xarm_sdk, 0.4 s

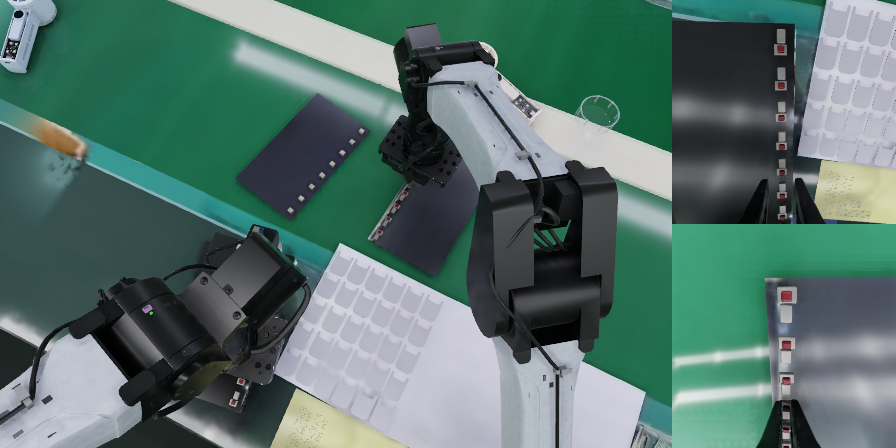R 452 -127 16, 0 0 -100, -49 -87 0, 8. L 195 72 102, 20 -7 -98, -24 -97 2, 21. Camera 98 -30 699, 37 2 -93, 5 -100 0
right.set_servo_cartesian([452.0, -126.7, 16.5, -179.8, 0.1, -29.4])
right.set_gripper_position(69)
left.set_servo_cartesian([195.4, 72.3, 102.1, 178.7, -12.5, -13.8])
left.set_gripper_position(189)

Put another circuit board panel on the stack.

right.set_servo_cartesian([451.7, -126.8, 33.9, -179.8, 0.1, -29.4])
right.set_gripper_position(0)
left.set_servo_cartesian([194.4, 72.6, 112.1, 178.6, -12.2, -13.9])
left.set_gripper_position(192)
